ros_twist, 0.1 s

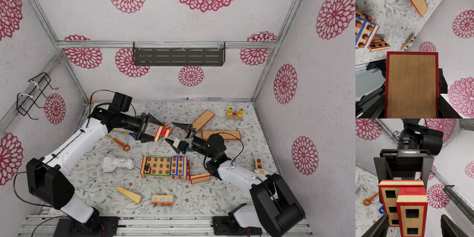R 292 -32 285, 42 90 14, 58 -39 72, 72. L 298 20 282, -2 -89 -46, 59 -38 71, 63. Camera -130 -65 890, 63 1 -77, 0 -100 -1

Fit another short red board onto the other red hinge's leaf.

right_twist: {linear: {x: 0.000, y: 0.000, z: 0.000}, angular: {x: 0.00, y: 0.00, z: 0.00}}
right_gripper: {position: 0.072}
left_twist: {linear: {x: 0.000, y: 0.000, z: 0.000}, angular: {x: 0.00, y: 0.00, z: 0.00}}
left_gripper: {position: 0.022}
